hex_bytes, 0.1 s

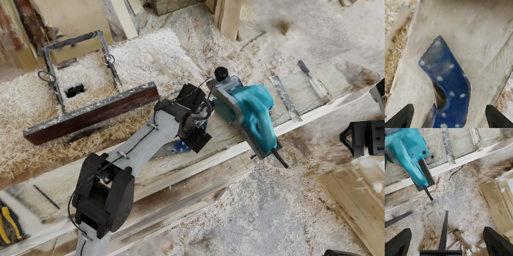R 379 507 236, -5 90 44, 100 1 8, 92. L -1 762 358, 20 96 21, 72 0 -69, 91. Camera 806, 0 89 45, 100 0 0

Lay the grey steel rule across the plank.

8008008008008008000007F78007FE7F87F2802002
